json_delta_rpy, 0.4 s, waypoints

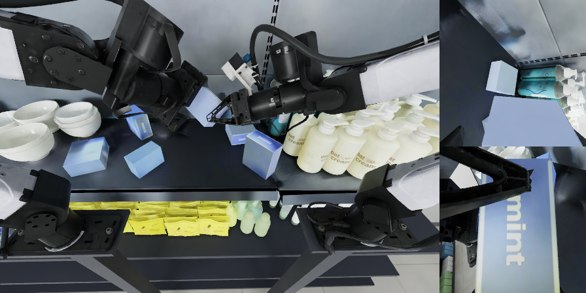R 185 1 182, 20 89 -40, 75 -40 -52, 39. L 218 54 205, 75 -40 -53, 26 -56 79, 84. Camera -165 3 404, 75 -2 -66, -2 -100 1

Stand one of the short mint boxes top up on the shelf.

{"right": {"position": {"x": 0.1, "y": 0.1, "z": 0.4}, "grip": 0.38}, "left": {"position": {"x": -2.8, "y": -0.9, "z": 0.8}, "rotation": {"roll": -0.1, "pitch": 0.2, "yaw": -0.4}, "grip": 0.93}}
